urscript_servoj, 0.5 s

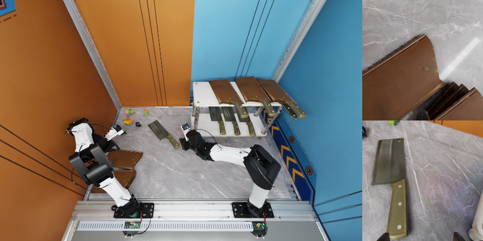R joints 48 104 63 8 16 9, 372 40 119, 74 41 -53, 50 -87 1, 59. L joints 37 106 92 -89 27 79, 280 420 147, 12 -48 -87, -66 -70 29, 0. Camera -136 53 891, 64 1 -77, 0 -100 -1
servoj([0.8418, 1.8073, 1.0941, 0.1373, 0.2770, 0.1616]) # right
rq_move(97) # right
servoj([0.6476, 1.8441, 1.6111, -1.5546, 0.4661, 1.3800]) # left
rq_move(255) # left

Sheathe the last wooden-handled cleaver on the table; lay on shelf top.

servoj([0.8563, 2.1610, 1.3966, 0.1277, 0.1758, 0.1045]) # right
rq_move(94) # right
